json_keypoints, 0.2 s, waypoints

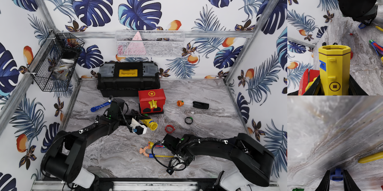R 164 -153 19, 19 -19 -96, 69 72 -1, 24. L 290 43 168, 13 -92 -37, -60 23 -77, 41. Camera -122 54 900, 63 1 -78, 1 -100 0
{"right": {"points": [141.1, -129.5, 134.2, 148.5, -168.5, 18.9, 178.7, -137.0, 18.4]}, "left": {"points": [274.4, 152.9, 212.5, 271.5, 49.4, 144.6, 307.8, 35.6, 191.4]}}

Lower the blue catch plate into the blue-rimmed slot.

{"right": {"points": [141.9, -131.0, 130.7, 150.3, -168.5, 15.0, 180.0, -137.1, 15.0]}, "left": {"points": [274.5, 152.9, 212.6, 283.9, 44.7, 160.6, 295.8, 40.2, 176.0]}}
